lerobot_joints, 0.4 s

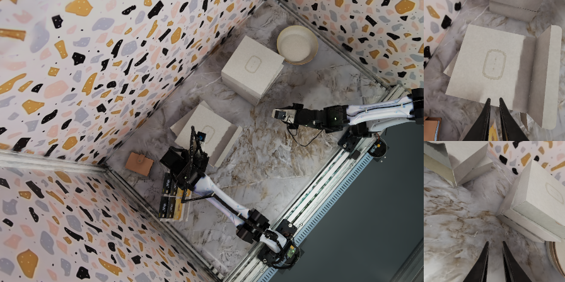R joints 39 83 44 -7 22 -7, 330 -119 108, 75 11 -65, 44 -82 37, 22. L joints 0 131 124 -71 32 66, 484 213 142, 18 -53 -83, -94 -34 1, 14. Camera 367 282 1164, 10 -13 -99, -79 -62 0
{"right_j1.pos": 39.3, "right_j2.pos": 83.0, "right_j3.pos": 43.7, "right_j4.pos": -6.6, "right_j5.pos": 22.4, "right_j6.pos": -7.3, "right_grip.pos": 24, "left_j1.pos": 0.0, "left_j2.pos": 130.9, "left_j3.pos": 124.5, "left_j4.pos": -71.5, "left_j5.pos": 31.6, "left_j6.pos": 66.0, "left_grip.pos": 15}

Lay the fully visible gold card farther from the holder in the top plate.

{"right_j1.pos": 29.1, "right_j2.pos": 76.2, "right_j3.pos": 40.0, "right_j4.pos": -12.5, "right_j5.pos": 15.1, "right_j6.pos": -24.1, "right_grip.pos": 23, "left_j1.pos": 2.0, "left_j2.pos": 127.3, "left_j3.pos": 123.5, "left_j4.pos": -77.7, "left_j5.pos": 21.5, "left_j6.pos": 67.1, "left_grip.pos": 15}
